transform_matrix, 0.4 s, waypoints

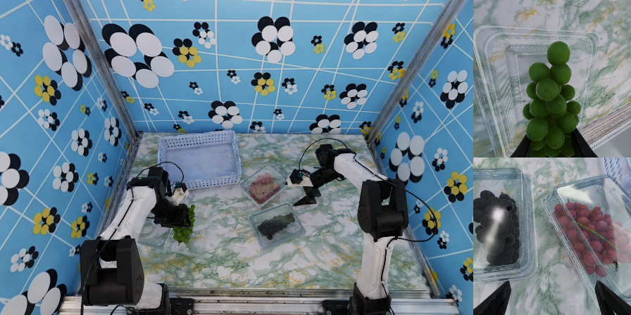R 380 -140 78, -13 70 -70, 97 25 7, 89. L 242 250 100, -2 -37 -93, -15 -92 37, 30. Camera -95 73 900, 62 0 -79, 1 -100 1
right matrix: -0.226 0.965 -0.130 0.380 0.664 0.251 0.705 -0.140 0.713 0.073 -0.697 0.078; gripper: 0.089
left matrix: 0.988 -0.150 -0.019 0.242 -0.146 -0.916 -0.375 0.250 0.039 0.373 -0.927 0.100; gripper: 0.030

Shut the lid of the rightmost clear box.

right matrix: -0.201 0.967 -0.155 0.373 0.676 0.252 0.692 -0.142 0.708 0.034 -0.705 0.074; gripper: 0.090
left gripper: 0.026
